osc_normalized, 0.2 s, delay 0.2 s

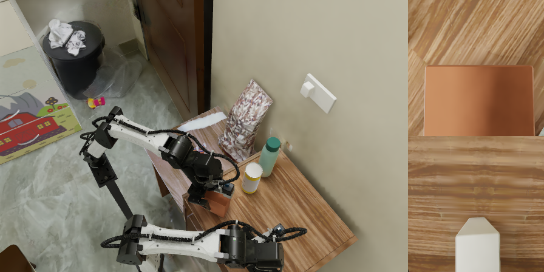R 301 -414 305, 46 2 -89, 4 -100 0, 93. L 289 -188 279, 27 -42 -87, -85 -53 -1, 89. Camera 46 -520 1285, 28 46 -84, 85 -52 0

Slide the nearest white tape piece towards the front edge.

[-0.092, -0.006, 0.153, 0.004, -0.100, 0.002, -1.00, -0.007, 0.194, 0.069, 0.030, 0.041, 0.073, -0.91]
